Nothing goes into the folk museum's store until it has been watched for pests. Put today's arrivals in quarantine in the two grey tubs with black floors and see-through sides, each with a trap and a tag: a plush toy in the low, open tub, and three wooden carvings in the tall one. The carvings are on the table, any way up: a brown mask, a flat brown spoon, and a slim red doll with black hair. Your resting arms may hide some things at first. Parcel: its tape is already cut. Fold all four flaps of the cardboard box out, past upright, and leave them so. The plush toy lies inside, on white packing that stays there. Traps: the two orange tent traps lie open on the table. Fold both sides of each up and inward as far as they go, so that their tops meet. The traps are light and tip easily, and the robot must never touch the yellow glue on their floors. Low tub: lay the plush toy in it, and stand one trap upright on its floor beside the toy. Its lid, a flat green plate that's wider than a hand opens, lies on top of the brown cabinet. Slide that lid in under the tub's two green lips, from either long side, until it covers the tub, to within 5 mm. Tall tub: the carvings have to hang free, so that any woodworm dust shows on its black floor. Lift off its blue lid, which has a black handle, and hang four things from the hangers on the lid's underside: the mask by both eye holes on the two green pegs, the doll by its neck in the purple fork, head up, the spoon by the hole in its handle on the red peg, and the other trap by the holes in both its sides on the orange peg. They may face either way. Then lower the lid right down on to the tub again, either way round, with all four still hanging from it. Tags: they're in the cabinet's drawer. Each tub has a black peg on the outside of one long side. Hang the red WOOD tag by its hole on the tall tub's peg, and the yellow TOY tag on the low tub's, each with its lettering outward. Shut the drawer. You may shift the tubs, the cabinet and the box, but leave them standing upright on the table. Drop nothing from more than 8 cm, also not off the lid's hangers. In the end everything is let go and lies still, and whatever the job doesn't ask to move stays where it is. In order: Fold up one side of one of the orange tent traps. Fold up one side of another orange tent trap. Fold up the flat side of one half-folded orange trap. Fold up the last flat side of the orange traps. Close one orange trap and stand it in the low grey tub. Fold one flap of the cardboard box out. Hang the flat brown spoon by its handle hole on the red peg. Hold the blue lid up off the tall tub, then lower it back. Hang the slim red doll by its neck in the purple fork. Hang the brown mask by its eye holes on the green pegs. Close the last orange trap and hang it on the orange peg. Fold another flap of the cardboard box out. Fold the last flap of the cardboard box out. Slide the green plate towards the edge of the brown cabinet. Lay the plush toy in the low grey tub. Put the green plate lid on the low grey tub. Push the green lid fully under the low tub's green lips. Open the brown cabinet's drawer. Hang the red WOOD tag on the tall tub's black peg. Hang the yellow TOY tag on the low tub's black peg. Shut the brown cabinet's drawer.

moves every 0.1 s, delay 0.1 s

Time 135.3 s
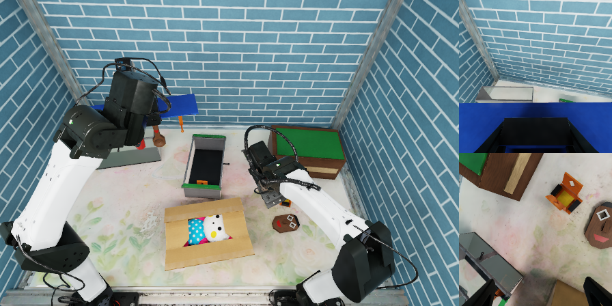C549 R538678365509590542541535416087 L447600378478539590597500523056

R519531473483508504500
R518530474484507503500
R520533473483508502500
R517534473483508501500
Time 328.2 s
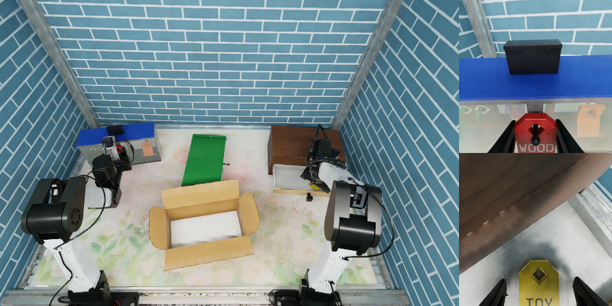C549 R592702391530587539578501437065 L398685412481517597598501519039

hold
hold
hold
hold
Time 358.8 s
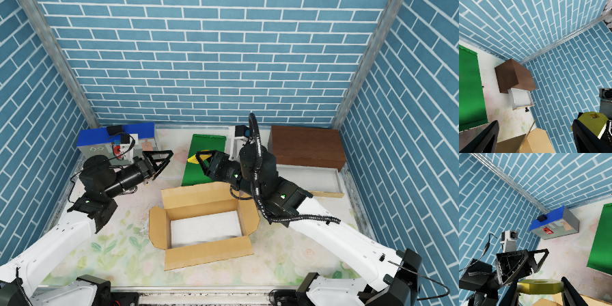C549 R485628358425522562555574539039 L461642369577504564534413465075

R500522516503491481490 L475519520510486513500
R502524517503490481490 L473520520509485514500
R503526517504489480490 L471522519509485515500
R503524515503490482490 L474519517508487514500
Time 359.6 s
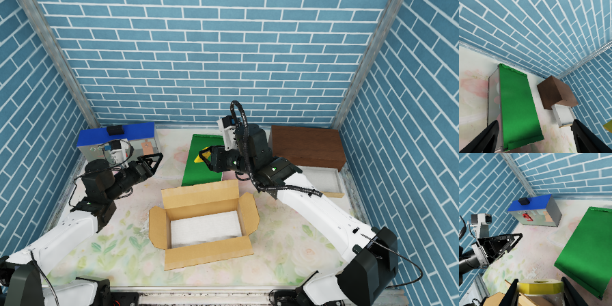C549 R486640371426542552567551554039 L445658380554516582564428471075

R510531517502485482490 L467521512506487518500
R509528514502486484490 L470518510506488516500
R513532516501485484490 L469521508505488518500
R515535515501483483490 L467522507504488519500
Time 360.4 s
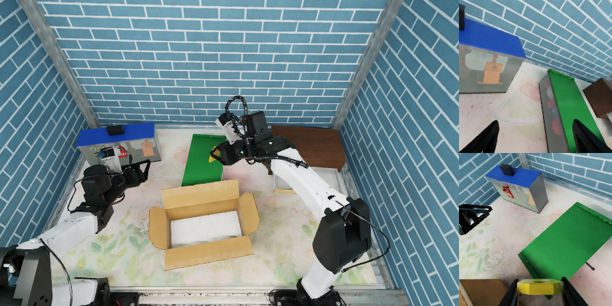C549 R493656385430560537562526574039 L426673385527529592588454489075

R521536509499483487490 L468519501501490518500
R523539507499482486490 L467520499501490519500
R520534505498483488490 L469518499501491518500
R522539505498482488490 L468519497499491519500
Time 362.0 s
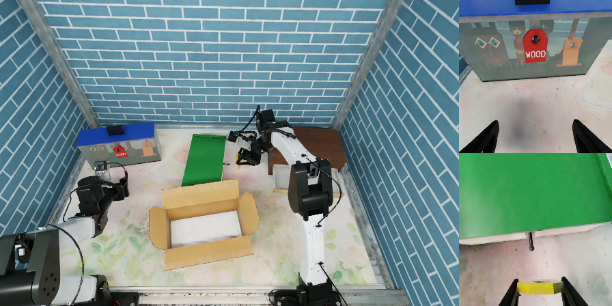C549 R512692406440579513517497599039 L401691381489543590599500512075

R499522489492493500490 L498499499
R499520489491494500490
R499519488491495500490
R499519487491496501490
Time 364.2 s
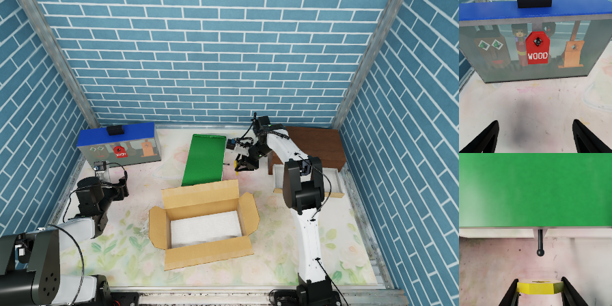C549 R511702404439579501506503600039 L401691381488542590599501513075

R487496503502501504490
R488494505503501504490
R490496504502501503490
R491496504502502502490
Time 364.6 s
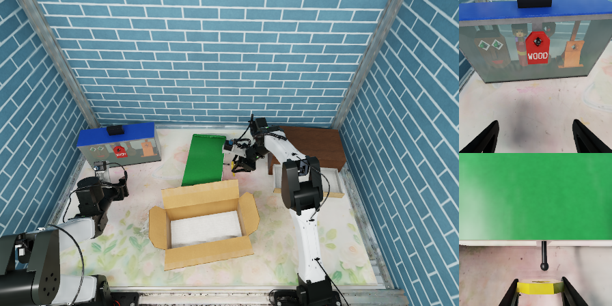C549 R507703404437577501505504600039 L401691381488542590599501513075

R491497503
R492497503
R492496503
R494495504
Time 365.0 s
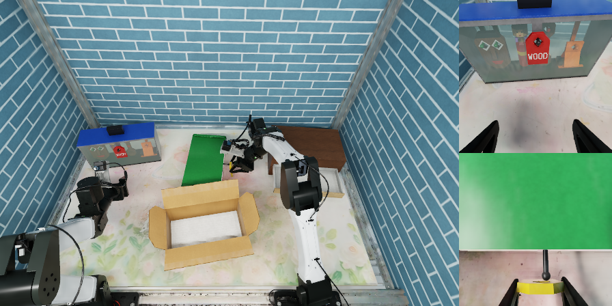C549 R505703403436577501506504600039 L401691381488542590599501513075

R495495504
R495495504
R496495504
R496495504
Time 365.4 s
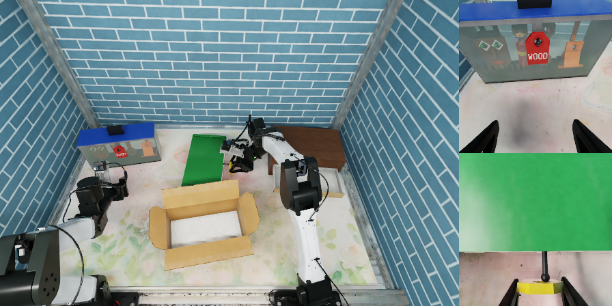C549 R505703404436577501507504600039 L401691381488542590599501513075

R496496503
R497496502
R499497501
R501497500
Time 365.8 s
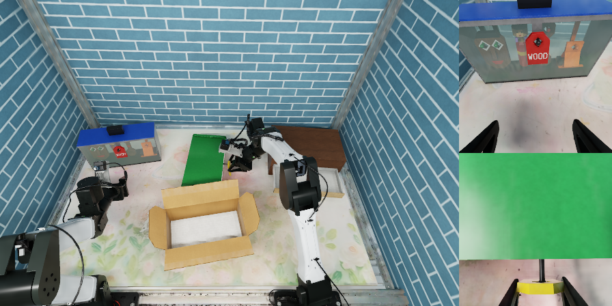C549 R504703404435576502507502600039 L401691381488542590599501513075

R503497501
R503497501
R503497501
R502497500
R502497500
R502498500
R502498500
R501498500
R501498500
R500498500
R500498499
R500498500
R501498500
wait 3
R498499500
R496499500
R493499501
R493498502
R492499503
R491500503
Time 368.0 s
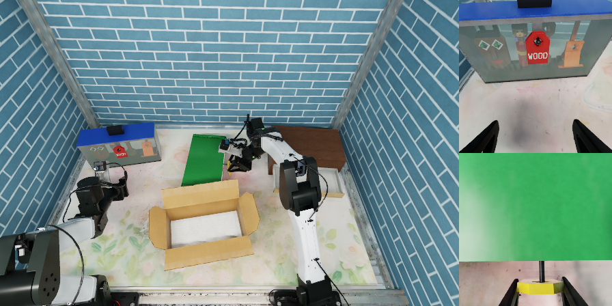C549 R504703404436577503507503600039 L401691381488542590599501513075

R491500503
R491501502
R492501502
R492501502
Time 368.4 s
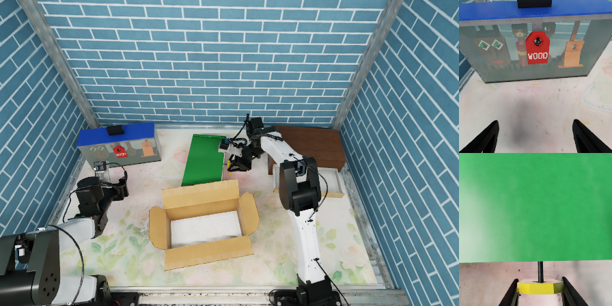C549 R504703405436577503508503600039 L401691381488542590599501513075

R492501502
R492501502
R492501502
R493502502
R495502503
R497503503
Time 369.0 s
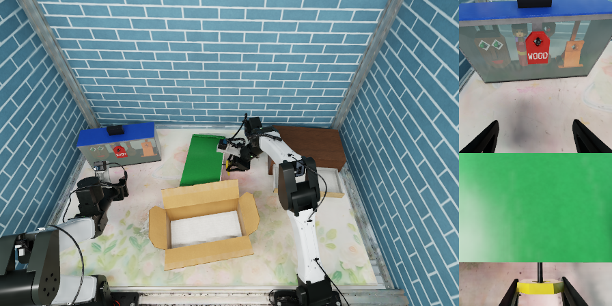C549 R502702404436577503507502600039 L401691381488542590599501513075

R498503503
R499504503
R499503503
R499502503
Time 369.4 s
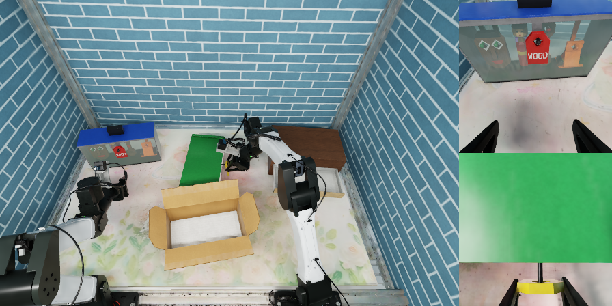C549 R502702404436577503507503600039 L401691381488542590599501513075

R499501502
R500501502
hold
hold
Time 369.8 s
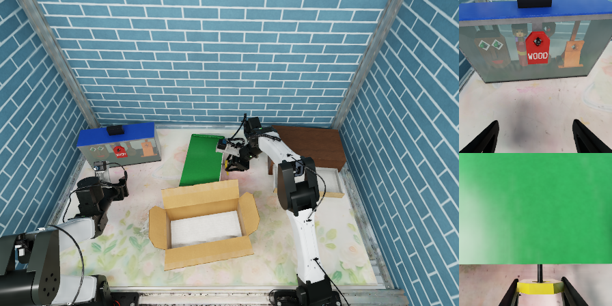C549 R501703405436576503507502600039 L401691381488542590599501513075

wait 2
R498501500
R495501500
R492500501
R490500501
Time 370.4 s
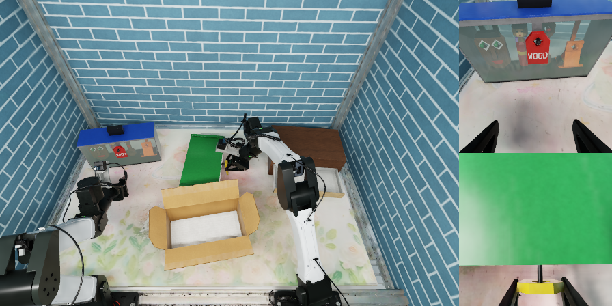C549 R501703405435576503507502600039 L401691381488542590599501513075

R492500500
R495503499
R496503499
R497503499
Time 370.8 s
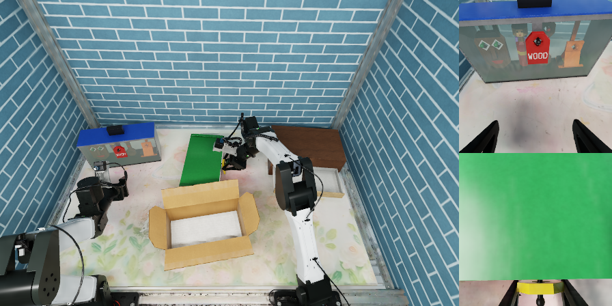C549 R498702406434575503507501600039 L401691381488542590599501513075

R499503498
R501503498
R500503498
R501503498
R501503498
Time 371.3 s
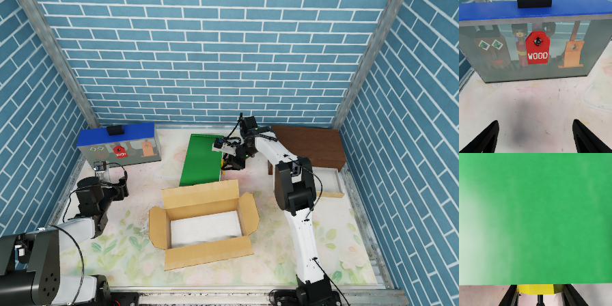C549 R497702406434575503507502600039 L401691381488542590599501513075

R501503498
R501503498
R501503498
R501503498
R501503499
R501503499
R501502498
R501502498
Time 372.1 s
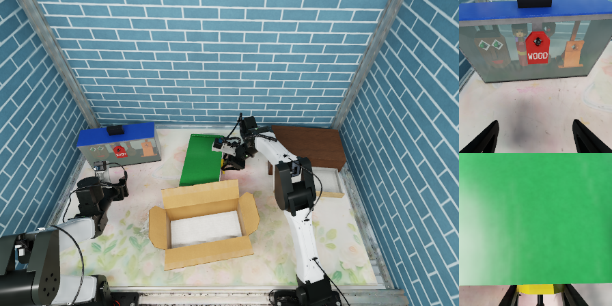C549 R497702406435576504507501600039 L401691381488542590599501513075

R501502498
R501501498
R501501498
R500501498
R500501498
R501501498
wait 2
R504501500
R507500500
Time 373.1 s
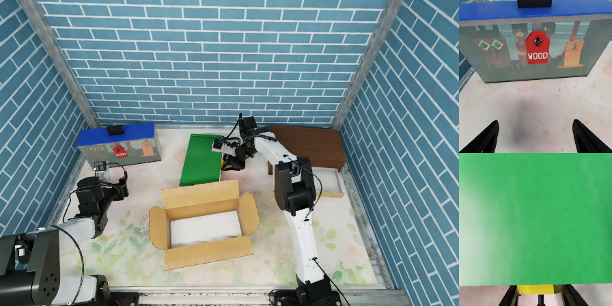C549 R497703405435576503507502600039 L401691381488542590599501513075

R509500501
R511499501
R511496503497501503490
R511494503494502506490
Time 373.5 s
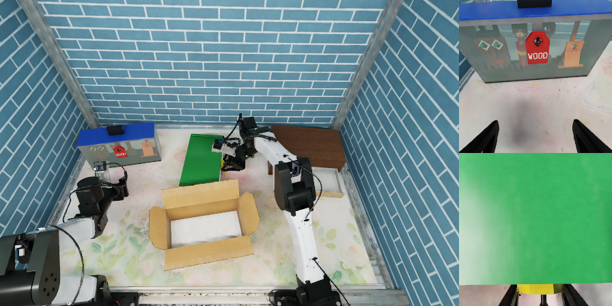C549 R498703405436577503507503600039 L401691381488542590599501513075

R507493502494502506490
R503493502495501506490
R499495501497500505490
R497495501498500505490
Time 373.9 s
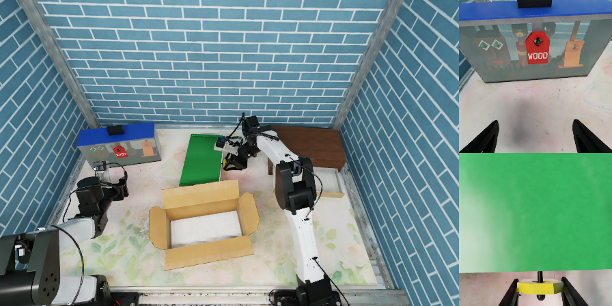C549 R499702405435576501508506599039 L401691381488542590599501513075

R496496501498500505490
R495496502498500504490
R495496502499500504490
R496496502499500504490
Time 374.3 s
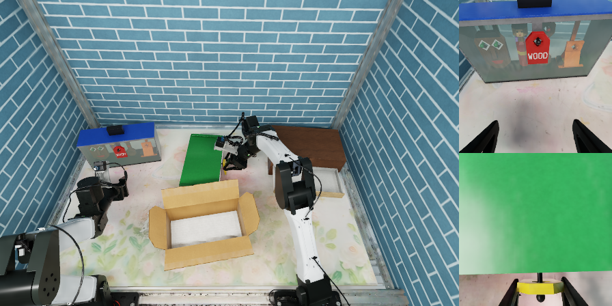C549 R499702405435576500509507599039 L401691381488542590599501513075

R498496501499500504490
R498496501499500504490
R498496501500500504490
R498496501500500504490
R498496501500499504490
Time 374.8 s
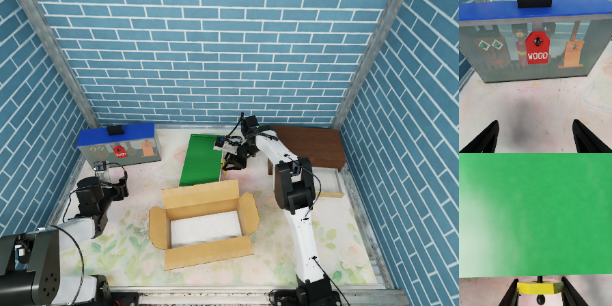C549 R499702405434575500509508599039 L401691381488542590599501513075

R498496501500499504490
R499496501500499503490
R499496501
R499497501
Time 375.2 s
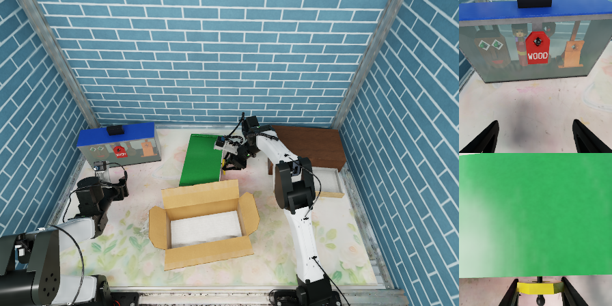C549 R498702405432574499509509599039 L401691381488542590599501513075

R500497501
R500497501
R500497501
R500497501
R500497501
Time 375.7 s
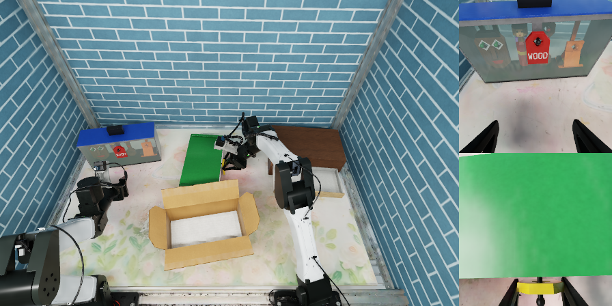C549 R498702405432573499509510599039 L401691381488542590599501513075

R500497501
R500497501
R500497501
R500497501
R500498501
R500498501
R500498501
R500498501
R500498501
R500498501501501500517
R500498501501501500517
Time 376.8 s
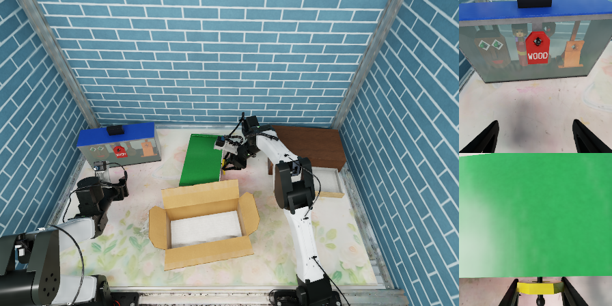C549 R498702405432573499508509599039 L401691381488542590599501513075

R500498501501500500515
hold
R503501500
R503502499
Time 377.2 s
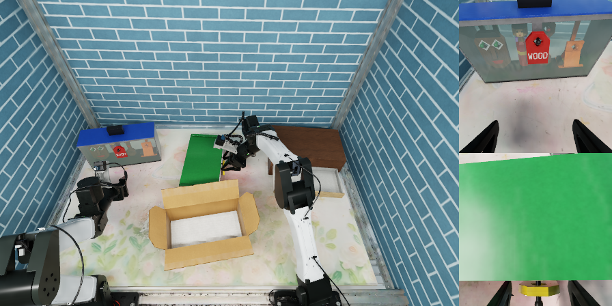C549 R497701406430572499507508599054 L401691381488542590599501513075

R503503499
R503502499
R503502499
R503502499
R503502499
R502502499
hold
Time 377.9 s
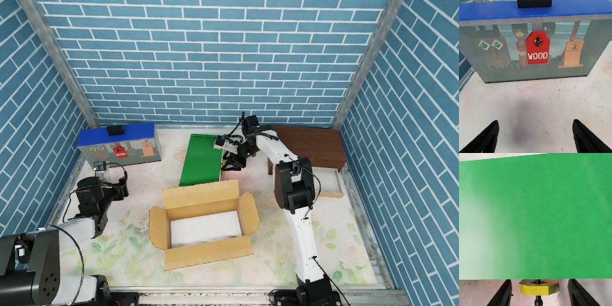C549 R498701406431573499508508599054 L401691381488542590599501513075

hold
hold
hold
hold
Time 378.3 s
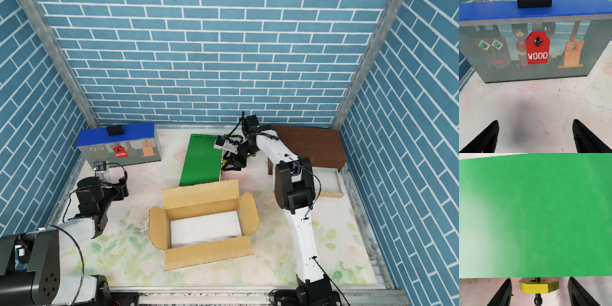C549 R498701406432573500508508599054 L401691381488542590599501513075

R506495500
R513489500
R526476500500502500500
R536462501501503500500
R543456497501511500500
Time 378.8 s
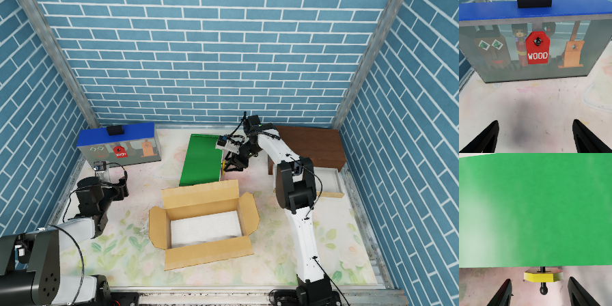C549 R502699404433574498509511599054 L401691381488542590599501513075

R544458492500518499500
R546464482499523498500
R548468484500526497500
R545477489502525498500
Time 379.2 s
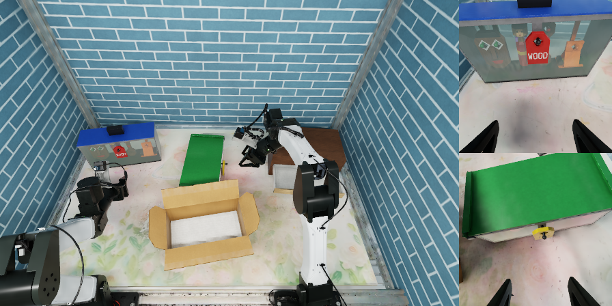C549 R518683398435576511528510595054 L401691381488542590599501513075

R543484494503525498500
R538492497503522499500
R537499497503522499460
R539502496503523499460
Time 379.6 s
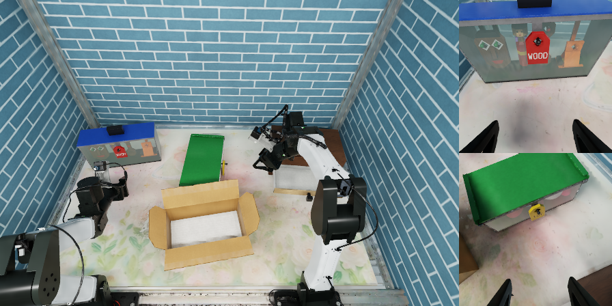C549 R530677392441577525547508588045 L401691381488542590599501513075

R533503500503520499464
R534505501505521500485
R535508501507522500500
R529510501505519500500
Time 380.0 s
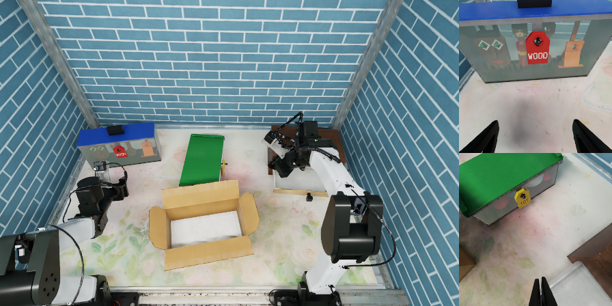C549 R541679386449577538565506575000 L401691381488542590599501513075

R532505501508520500500
R534500501510521500500
R530501499509518500500
R533496497510519499500
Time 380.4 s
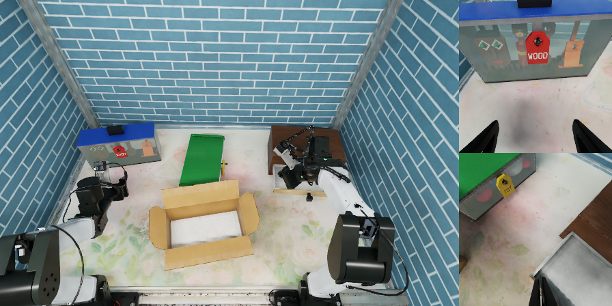C549 R551681380458576550579503562000 L401691381488542590599501513075

R533494496512520499500
R530497494510518499500
R532496492511519499500
R534495491512520499500
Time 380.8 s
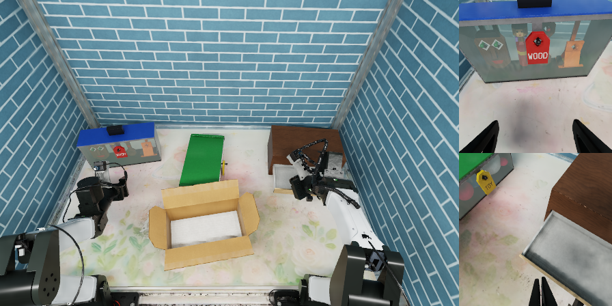C549 R558680374467572561587498549000 L401691381488542590599501513075

R530498492510518499500
R531499491511520499500
R532502490512521499500
R528504493510518500500
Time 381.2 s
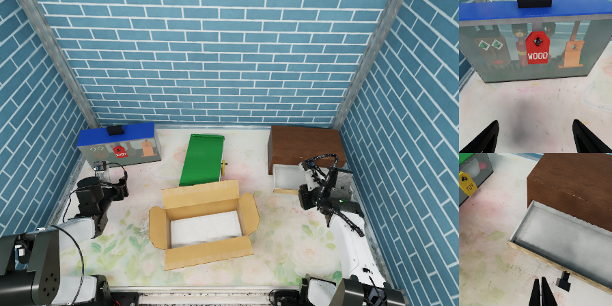C549 R567682366481566572595494531000 L401691381488542590599501513075

R528510496509519501500
R527513501510520502500
R524516501509518502500
R520514504508516502500
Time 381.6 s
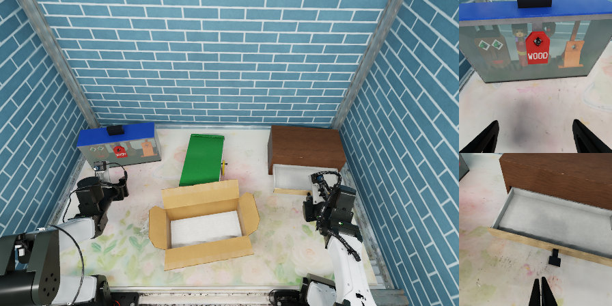C549 R573689360493564577599495513000 L401691381488542590599501513075

R516508511508513502500
R513508512508512502500
R512507512507510502500
R510505511507509502500
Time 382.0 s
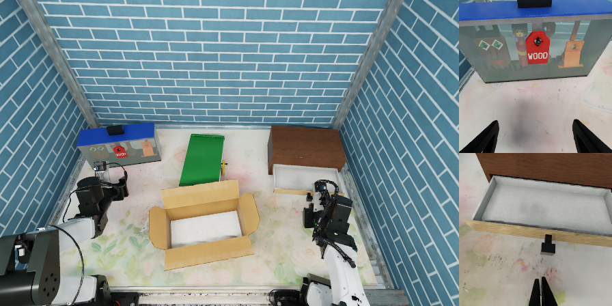C549 R576695359499562578600497503000 L401691381488542590599501513075

R508501512507507502500
R507500512506506501500
R507500511506505501500
R506501510505505501500
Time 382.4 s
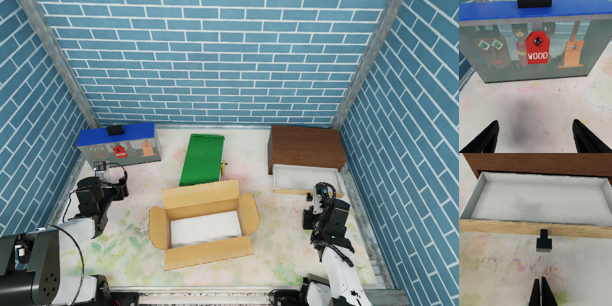C549 R577698359502561579600500498000 L401691381488542590599501513075

R506503509505505501500
R506500510505504500500
R505497510505503500500
R505494511505502499500
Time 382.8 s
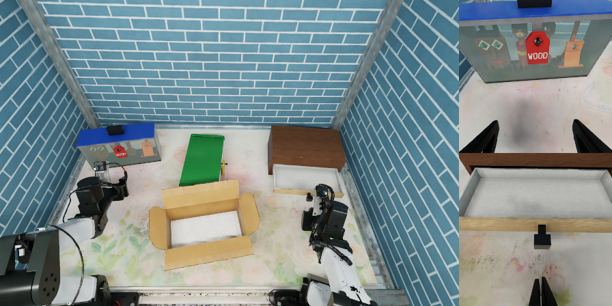C549 R577700359503562579600501495000 L401691381488542590599501513075

R504493510505502499500
R504494510505502499500
R504495509504502499500
R503495508504501500500
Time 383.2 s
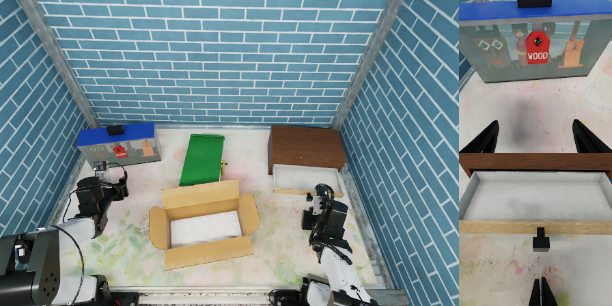C549 R577700360504561579600501495000 L401691381488542590599501513075

R503494506504501500500
R502495505503501499500
R501497503
hold
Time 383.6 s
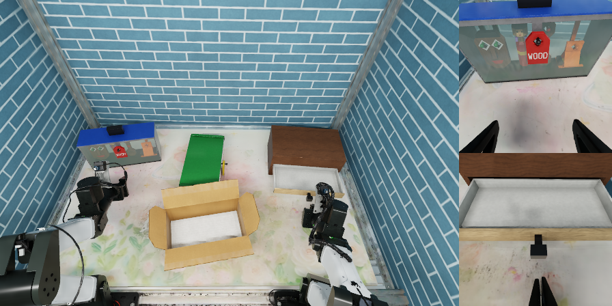C549 R578699362505558581600501493000 L401691381488542590599501513075

hold
hold
hold
R499507505
R500512510
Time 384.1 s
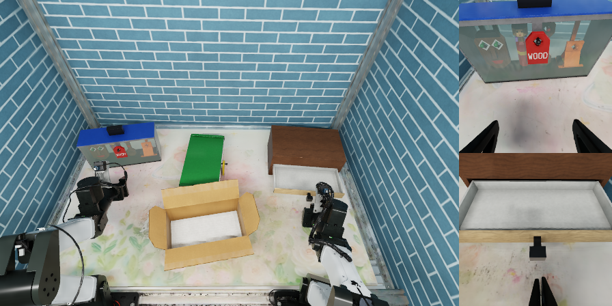C549 R578698362506558582600500493000 L401691381488542590599501513075

R501510522
R503504531
R504493541504500499500
R507479551509500498500
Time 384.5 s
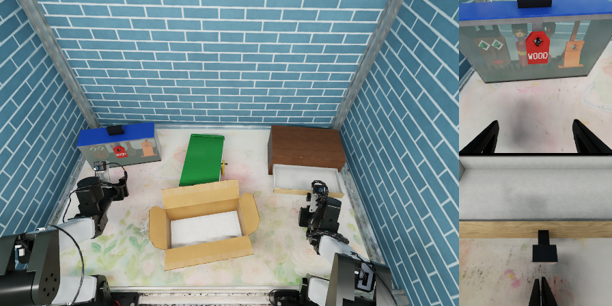C549 R577707367504564577600501494000 L401691381488542590599501513075

R507478552509500498500
R507479551509501498500
R506479539508501498500
R506479536508501499500
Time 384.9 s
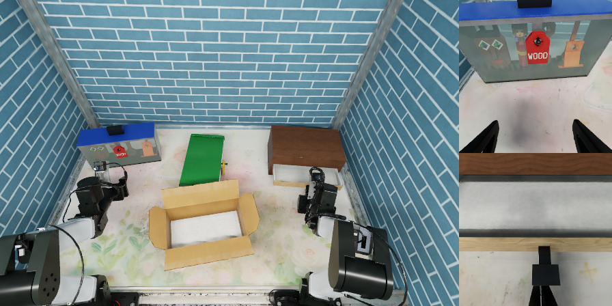C549 R578707378504564577600501494000 L401691381488542590599501513075

R505479534508501499500
R505480536508500499500
R504480531508500498500
R504480527507500498500
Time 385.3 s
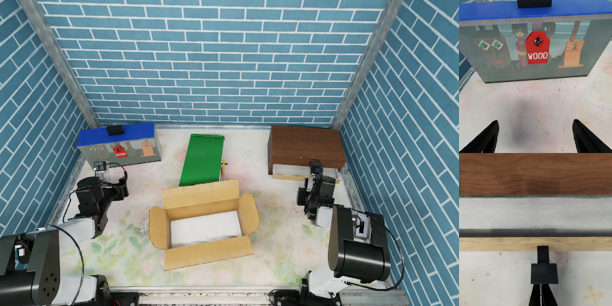C549 R579706385504563578600502494000 L401691381488542590599501513075

R504480525507500498500
R504481525507500499500
R503482522507500499500
R503483521507500499500
